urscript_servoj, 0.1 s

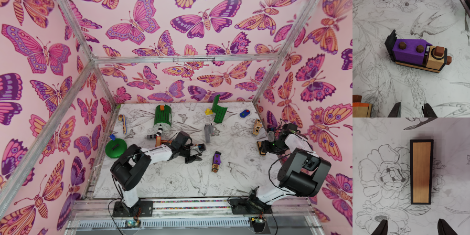R joints -34 92 62 -48 -7 -25, 278 -465 71, 23 0 -97, -14 -99 -3, 54. L joints -42 104 55 1 39 35, 242 -64 77, -4 -82 -57, -100 5 0, 26. Camera -105 73 888, 62 0 -78, -2 -100 -1
servoj([-0.5862, 1.6005, 1.0799, -0.8401, -0.1300, -0.4395]) # right
rq_move(109) # right
servoj([-0.7417, 1.8072, 0.9608, 0.0154, 0.6774, 0.6035]) # left
rq_move(185) # left

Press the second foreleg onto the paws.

servoj([-0.5977, 1.6093, 1.0596, -0.7855, -0.1246, -0.4603]) # right
rq_move(108) # right
rq_move(184) # left
